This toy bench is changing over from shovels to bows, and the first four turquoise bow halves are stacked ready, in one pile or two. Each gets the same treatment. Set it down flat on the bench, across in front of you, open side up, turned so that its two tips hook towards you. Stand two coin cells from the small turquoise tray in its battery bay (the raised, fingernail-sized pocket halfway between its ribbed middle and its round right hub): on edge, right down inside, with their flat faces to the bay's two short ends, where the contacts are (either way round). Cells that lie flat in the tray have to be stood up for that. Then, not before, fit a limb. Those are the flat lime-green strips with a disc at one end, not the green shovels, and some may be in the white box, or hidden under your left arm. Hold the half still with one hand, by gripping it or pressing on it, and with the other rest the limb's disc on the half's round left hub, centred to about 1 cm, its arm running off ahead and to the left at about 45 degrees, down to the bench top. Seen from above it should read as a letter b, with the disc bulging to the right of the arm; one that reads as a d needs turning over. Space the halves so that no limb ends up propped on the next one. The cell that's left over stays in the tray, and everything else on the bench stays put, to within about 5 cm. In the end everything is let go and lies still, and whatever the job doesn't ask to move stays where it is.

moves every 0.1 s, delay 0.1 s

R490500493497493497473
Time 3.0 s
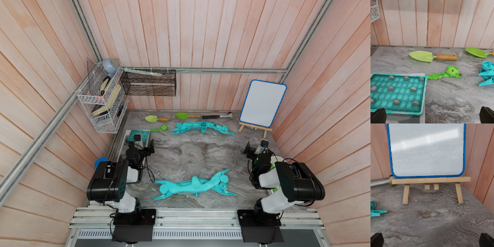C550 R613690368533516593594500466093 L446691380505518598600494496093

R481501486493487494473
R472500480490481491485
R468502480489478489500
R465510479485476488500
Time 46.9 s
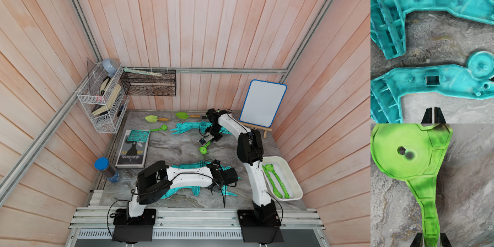C550 R548712387491599497437497578015 L541709317508596528595502467002

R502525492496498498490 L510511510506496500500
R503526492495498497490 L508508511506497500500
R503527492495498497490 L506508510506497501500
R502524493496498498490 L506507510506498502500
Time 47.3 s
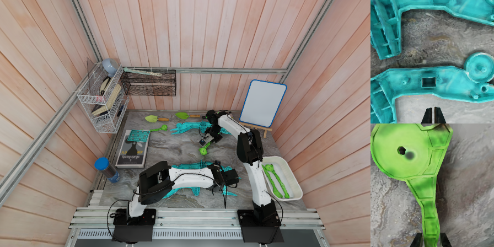C550 R548714387491599497437497578015 L542710317509595529595500469002

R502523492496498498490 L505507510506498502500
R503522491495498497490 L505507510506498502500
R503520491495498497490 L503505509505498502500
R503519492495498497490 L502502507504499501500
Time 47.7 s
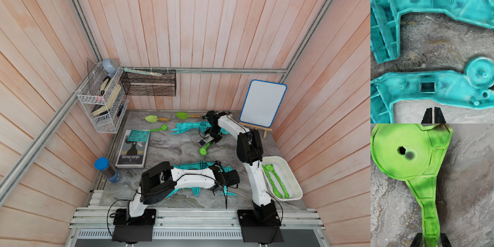C550 R548715387490599497437496578015 L543712318507595532595503470002

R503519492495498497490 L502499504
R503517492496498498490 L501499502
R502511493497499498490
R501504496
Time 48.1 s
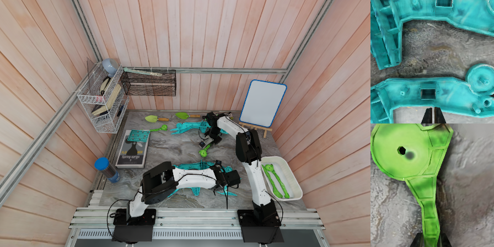C550 R549720385492599493436501577015 L543712319507594534596504471002

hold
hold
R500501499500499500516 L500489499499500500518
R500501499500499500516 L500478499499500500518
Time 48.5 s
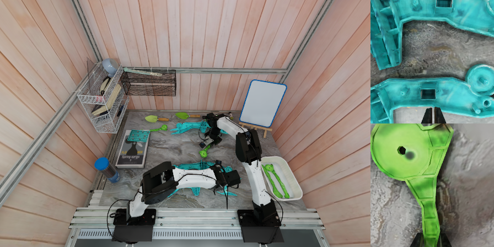C550 R549720385492599493436501577016 L544711319507594534596504471010

R500501499500500500514 L487479507499505500511
L471486514498510502500
L459491519498514503500
R500498501 L458489525498516501500
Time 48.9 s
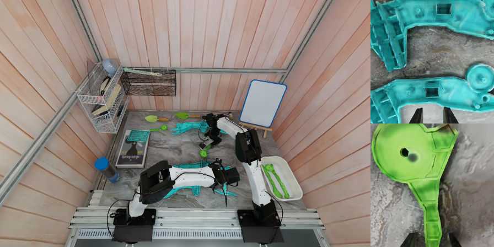C550 R549720385493599492435501576030 L538708323506594534594506466020

R500497501 L462489525498518499500
R500497501 L466490521498520499500
R500491501 L467492520497521499500
R500485501 L468492520497521499500
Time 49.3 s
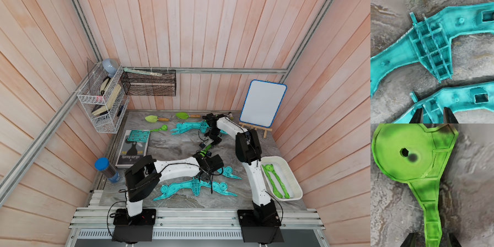C550 R549720385493599492435501576030 L525706333508595531589508454020

R500479501 L467493519497521499500
R500467501 L467492519498522498500
R501457502501502501500 L467493519498522498500
R502451500 L467493519498523498500
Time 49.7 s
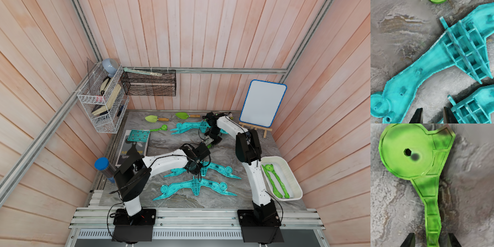C550 R549716385493599492435501576030 L513706341510596527581508442020

R507457494500507501520 L468493518498523498500
R513464489500512501520 L468493517498523498500
R517468486500515501511 L468493516498523498500
R517470487501518502500 L467493515498523498500
